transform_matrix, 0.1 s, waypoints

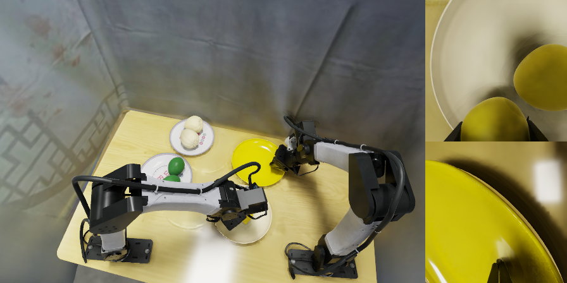R 329 -182 17, 21 46 -86, -30 -81 -50, 0. L 130 -17 51, 27 -5 -96, -74 -66 -17, 53. Camera -129 24 855, 54 2 -84, 6 -100 1
right matrix: 0.930 -0.299 0.213 0.329 -0.365 -0.811 0.457 -0.182 0.037 -0.503 -0.864 0.017; gripper: 0.000
left matrix: 0.624 -0.735 0.265 0.130 -0.752 -0.657 -0.055 -0.017 0.214 -0.165 -0.963 0.051; gripper: 0.053

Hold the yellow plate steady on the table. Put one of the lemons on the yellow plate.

right matrix: 0.935 -0.306 0.177 0.323 -0.354 -0.822 0.446 -0.182 0.009 -0.480 -0.877 0.009
left matrix: 0.626 -0.727 0.282 0.133 -0.736 -0.670 -0.091 -0.029 0.256 -0.151 -0.955 0.080; gripper: 0.045
